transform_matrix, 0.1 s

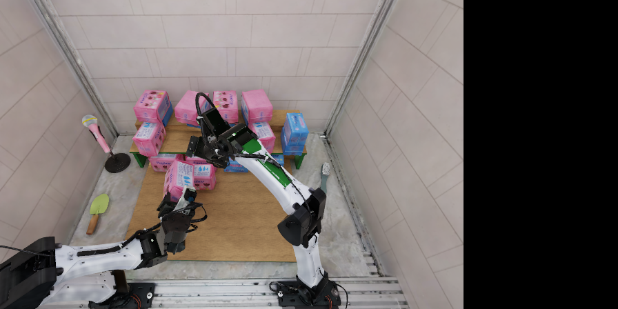R 370 42 277, 40 47 -79, 1 85 52, 92. L 275 129 190, 98 13 -12, -3 83 56, 67. Camera -105 -59 860, 64 0 -77, -1 -100 -1
right matrix: -0.918 0.010 0.397 0.370 0.214 0.855 0.473 0.042 -0.335 0.519 -0.787 0.277; gripper: 0.092
left matrix: -0.174 -0.034 0.984 0.275 0.551 0.825 0.126 0.129 -0.816 0.564 -0.125 0.190; gripper: 0.067

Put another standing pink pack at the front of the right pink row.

right matrix: -0.918 0.010 0.397 0.370 0.214 0.855 0.473 0.042 -0.335 0.519 -0.786 0.277; gripper: 0.093
left matrix: -0.117 -0.042 0.992 0.294 0.518 0.850 0.097 0.111 -0.847 0.525 -0.077 0.210; gripper: 0.026
